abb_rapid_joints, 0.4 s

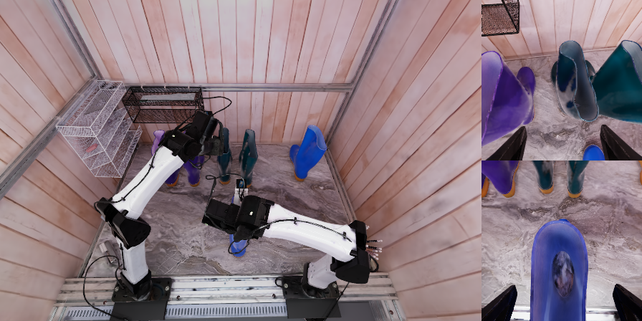R joints 73 86 91 -82 32 69, 173 -51 264, 57 3 -82, 1 -100 -3, 93. L joints -37 110 126 -63 -19 -21, 428 58 335, 71 -12 -69, -15 -99 2, 73. Camera -125 -46 900, 64 -1 -77, -1 -100 0
T_ROB_R: MoveAbsJ [73.2,86.4,91.0,-81.7,32.5,69.5], vmax, fine, tool0;
T_ROB_R: g_MoveTo 92.8;
T_ROB_L: MoveAbsJ [-37.3,110.4,126.3,-63.1,-18.6,-21.1], vmax, fine, tool0;
T_ROB_L: g_MoveTo 72.9;

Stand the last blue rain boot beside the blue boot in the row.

T_ROB_R: MoveAbsJ [71.8,87.3,88.9,-79.9,31.6,67.9], vmax, fine, tool0;
T_ROB_R: g_MoveTo 93.5;
T_ROB_L: MoveAbsJ [-37.2,102.4,116.1,-60.2,-15.6,-16.5], vmax, fine, tool0;
T_ROB_L: g_MoveTo 73.8;
